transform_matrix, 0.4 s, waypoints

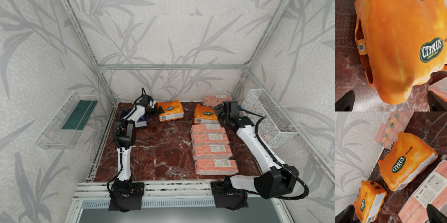R 382 -273 267, 76 -7 -65, -59 -49 -64, 91. L 518 127 104, 36 -54 -76, -4 -82 57, 90. Camera -116 57 901, 64 0 -77, -1 -100 -1
right matrix: 0.274 -0.593 0.757 0.382 -0.870 -0.488 -0.067 -0.273 0.409 -0.641 -0.650 0.267; gripper: 0.091
left matrix: 0.931 -0.043 0.361 0.518 0.173 -0.821 -0.544 0.127 0.320 0.569 -0.757 0.104; gripper: 0.090

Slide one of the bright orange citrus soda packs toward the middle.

right matrix: 0.269 -0.598 0.755 0.383 -0.871 -0.485 -0.073 -0.274 0.410 -0.638 -0.652 0.267; gripper: 0.093
left matrix: 0.926 -0.067 0.373 0.525 0.174 -0.800 -0.575 0.092 0.336 0.597 -0.728 0.114
